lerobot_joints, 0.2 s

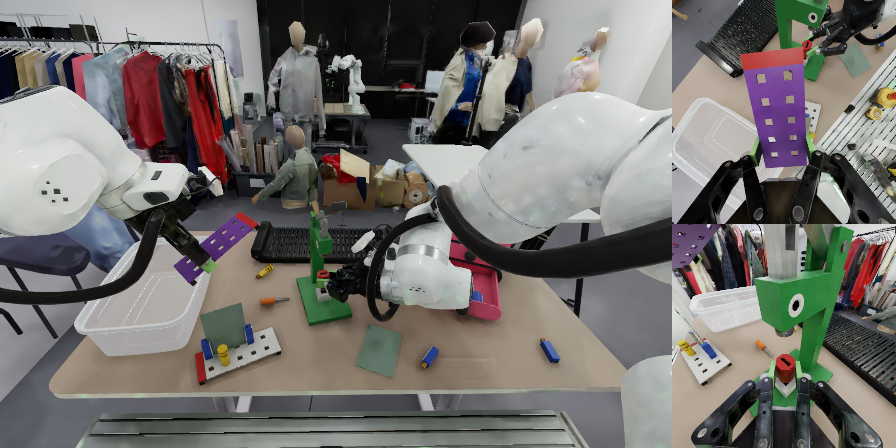R joints 81 14 -46 -138 143 131 -151, 480 13 80, 46 83 -31, 87 -48 0, 29. L joints -24 -47 5 -158 -9 134 32, 368 256 224, 30 -30 -91, -71 -71 0, 71. Camera -118 11 589, 86 -3 -50, -2 -100 2
{"right_j1.pos": 80.9, "right_j2.pos": 14.4, "right_j3.pos": -46.1, "right_j4.pos": -137.6, "right_j5.pos": 142.9, "right_j6.pos": 130.6, "right_j7.pos": -150.7, "right_grip.pos": 35, "left_j1.pos": -23.6, "left_j2.pos": -46.9, "left_j3.pos": 5.4, "left_j4.pos": -158.5, "left_j5.pos": -8.7, "left_j6.pos": 134.1, "left_j7.pos": 32.0, "left_grip.pos": 84}

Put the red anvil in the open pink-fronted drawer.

{"right_j1.pos": 81.3, "right_j2.pos": 9.0, "right_j3.pos": -47.5, "right_j4.pos": -140.2, "right_j5.pos": 140.3, "right_j6.pos": 133.0, "right_j7.pos": -151.9, "right_grip.pos": 0, "left_j1.pos": -23.6, "left_j2.pos": -46.9, "left_j3.pos": 5.4, "left_j4.pos": -158.5, "left_j5.pos": -8.7, "left_j6.pos": 134.1, "left_j7.pos": 32.0, "left_grip.pos": 37}
